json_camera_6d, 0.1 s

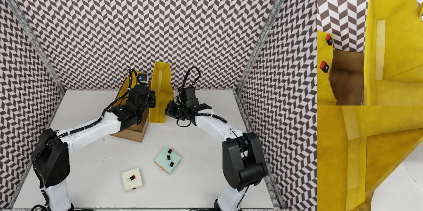R 42 25 888, -51 2 86, 81 35 48, 3. L -47 -64 837, 20 -50 84, 98 9 -19, 43. Camera 870, 0 -64 -77
{"right": {"position": [0.042, 0.025, 0.888], "rotation": [0.290, -0.938, 0.191, 0.809, 0.347, 0.475], "gripper": 0.003}, "left": {"position": [-0.047, -0.064, 0.837], "rotation": [-0.021, -0.861, -0.507, 0.979, 0.086, -0.186], "gripper": 0.043}}

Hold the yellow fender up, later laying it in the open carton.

{"right": {"position": [0.040, -0.001, 0.872], "rotation": [0.315, -0.944, 0.099, 0.796, 0.319, 0.514], "gripper": 0.000}, "left": {"position": [-0.046, -0.063, 0.839], "rotation": [-0.018, -0.864, -0.504, 0.978, 0.089, -0.187], "gripper": 0.044}}
